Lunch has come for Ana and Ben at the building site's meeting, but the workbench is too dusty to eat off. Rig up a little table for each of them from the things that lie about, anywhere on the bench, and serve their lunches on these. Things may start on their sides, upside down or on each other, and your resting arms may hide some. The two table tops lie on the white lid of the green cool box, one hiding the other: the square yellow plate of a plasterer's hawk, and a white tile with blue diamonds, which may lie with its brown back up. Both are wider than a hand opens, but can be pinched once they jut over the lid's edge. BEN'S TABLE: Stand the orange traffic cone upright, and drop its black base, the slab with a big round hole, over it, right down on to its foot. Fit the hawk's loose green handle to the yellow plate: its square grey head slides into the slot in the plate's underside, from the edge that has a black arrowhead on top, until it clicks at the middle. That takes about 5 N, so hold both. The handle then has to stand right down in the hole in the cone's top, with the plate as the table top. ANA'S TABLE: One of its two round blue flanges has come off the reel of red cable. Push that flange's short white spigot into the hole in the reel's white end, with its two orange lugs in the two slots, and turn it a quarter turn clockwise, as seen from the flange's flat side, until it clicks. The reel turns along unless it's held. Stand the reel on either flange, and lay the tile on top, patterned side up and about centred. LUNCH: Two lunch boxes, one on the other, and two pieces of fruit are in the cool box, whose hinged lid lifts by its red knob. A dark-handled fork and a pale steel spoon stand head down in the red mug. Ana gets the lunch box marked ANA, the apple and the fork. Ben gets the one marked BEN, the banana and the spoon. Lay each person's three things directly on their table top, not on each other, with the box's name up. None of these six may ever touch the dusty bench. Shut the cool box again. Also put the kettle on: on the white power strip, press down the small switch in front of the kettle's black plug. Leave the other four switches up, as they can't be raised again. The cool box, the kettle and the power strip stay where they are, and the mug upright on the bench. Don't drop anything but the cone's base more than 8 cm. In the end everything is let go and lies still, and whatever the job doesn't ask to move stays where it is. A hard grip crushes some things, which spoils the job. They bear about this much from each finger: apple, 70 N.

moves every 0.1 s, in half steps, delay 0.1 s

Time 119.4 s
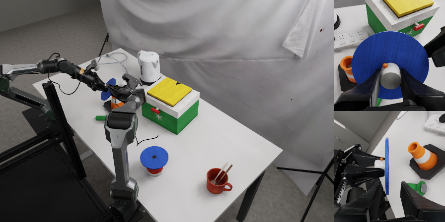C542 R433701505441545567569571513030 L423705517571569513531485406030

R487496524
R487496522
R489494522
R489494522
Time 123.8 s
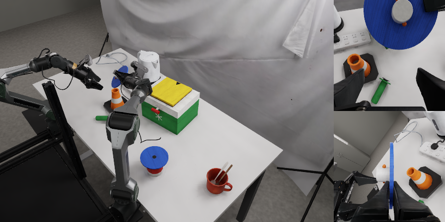C542 R447682511450536579569572511005 L419698517571569513531487406092

R544434487510510498496 L544546513508502502507
R547430481510510498496 L554556510510504502500
R553422474510512498496 L564566510510506502500
R543434479510510498496 L548552509508504502500
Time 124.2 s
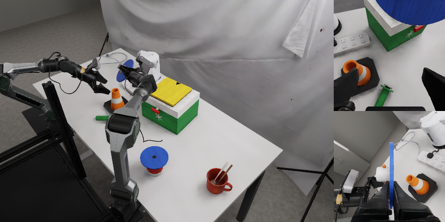C542 R454672509454533582569571510005 L427706518571569515528491405099

R537436471508510498496 L548552497510508500500
R535436461506512500496 L552558488512512500500
R539430451506514500496 L559566482514516498500
R531440463506512498496 L544552485510512498500
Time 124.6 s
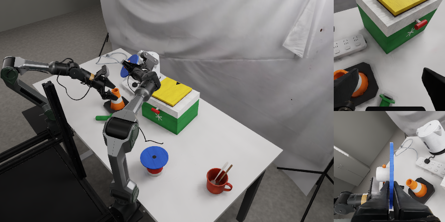C542 R459663502458531585569572508005 L435715517570570514523496403099

R523448455504510498496 L543548475508514496500
R518454443502510500496 L545550465510518494500
R516452430500512502496 L551558456512522494500
R514466444498510502496 L539548465508516496500
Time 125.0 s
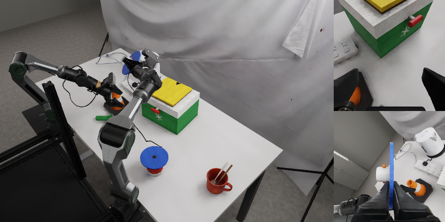C542 R462655494462530588569572506005 L443723512573568511514500401099

R504484442494510504496 L535544457506518494500
R496498434492510506496 L536544447504520492500
R488502424490510506496 L538550437504526492500
R492498442492508504496 L530540449502520494500
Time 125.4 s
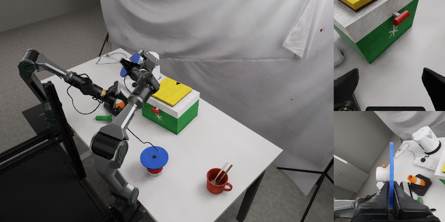C542 R460653482465532588567574500005 L449730505576565505504503400099

R488508444492508504496 L526536443502522492500
R486520442490508506496 L526538433500524492500
R480530431488506508496 L526542423500528490500
R486522448490506506496 L520534439500522492500
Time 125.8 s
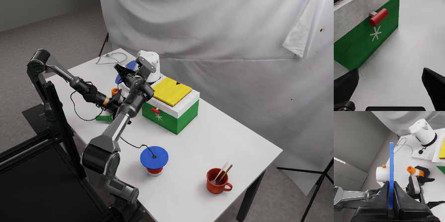C542 R456655472466536587565576494005 L454735496578562496492504400099

R483528451490506506496 L516530434498522492500
R482536449488506506496 L516530426496524492500
R476544441486504506496 L519532415494526490500
R479534455490504504496 L516524430494522492500
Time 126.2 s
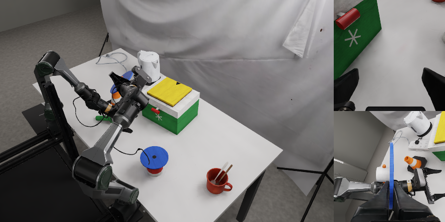C542 R452660462466541584562578487005 L457741485579559486480504402099

R485530464492504504496 L518518429494522490500
R487530468492504504496 L522514423492522488500
R485532464490504506496 L525516409490526486500
R491526474492504504496 L518510429492520488500
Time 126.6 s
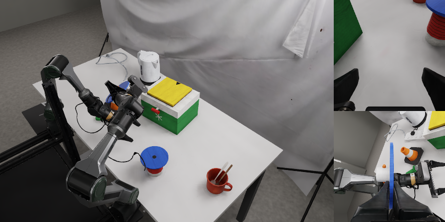C542 R449665455466545582559579482005 L460744474580555476469503405099

R496514486 L520506427490520488500
R502504498 L524504421488522488500
R504500502 L529504409488524486500
R504498504 L520502427490520488500
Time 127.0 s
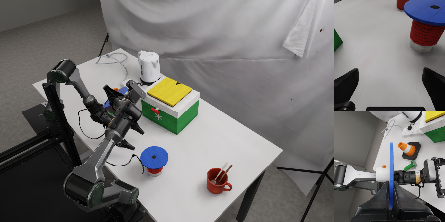C542 R448667453465547581558579480005 L465746463580549465459501409099

R506498504 L522498429490518486500
R506498504 L528496429488516486500
R506498504 L530494427488518484500
R504498504 L526492433488516486500
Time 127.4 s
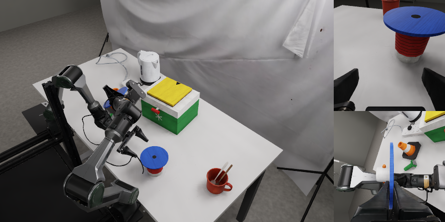C542 R448667453465547581558579480005 L470746453580541457452500412099

R504498504 L515494452492512490500
R504498504 L509494458492510492500
R502498502 L507496462494508494500
R502500502 L507496462494508494500
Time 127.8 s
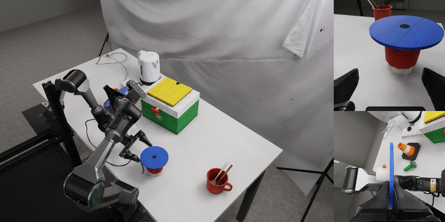C542 R448667453466546582558579480005 L473746447580536452448500415099

L505496466494508494500
L505496470494508494500
L505496472494508494500
L503496472494508496500
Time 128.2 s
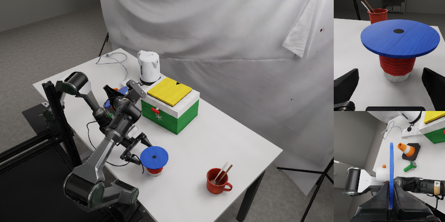C542 R448667453466546582558579480005 L475746443579534449446500416099

L503498472494508496500
L499498476494506496500
L497498482496506498500
L494498486
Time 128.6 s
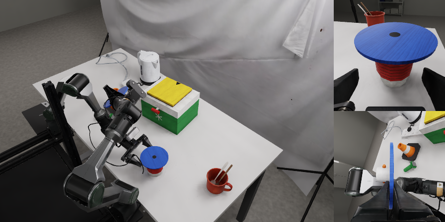C542 R448667453466546582559578480005 L476746441579532447444500417099

L496498488
L496500490
L494500490
L496500492
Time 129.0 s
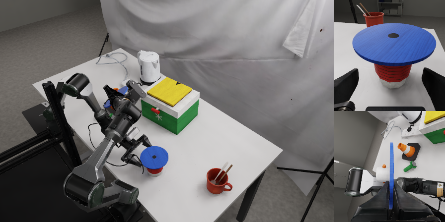C542 R448667453466546582559578480005 L476745440578532446444500417099

L496500494
hold
hold
hold
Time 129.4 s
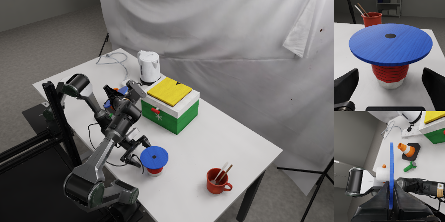C542 R448667453466546582559578480005 L475745439578531445443499418099

hold
L518510487498494498500
L537520473496488496500
L553522466496490496500
L561518468498492496500
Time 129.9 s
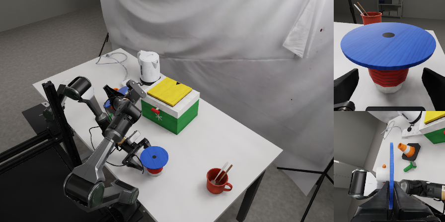C542 R448667453466546582559578480005 L479748435580529447445498416099

L543510481
L522508495
L508508502
L504506504
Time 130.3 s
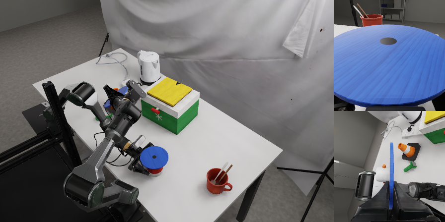C542 R448667453466546582559578480005 L485749432581527448446498416099

L502504506
L502504506
L502504504504498502463
L502500502502500502463
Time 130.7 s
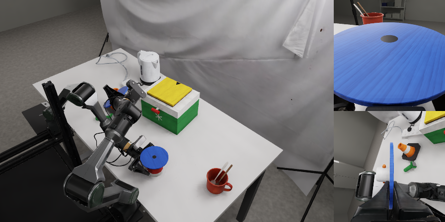C542 R448667453466546582559578480005 L485750433581528449447499415085

L502498502502500500477
L502496500500500500489
L500498500500500500489
L500498500500500500489
L500466506496498502490
L502436512492496504490
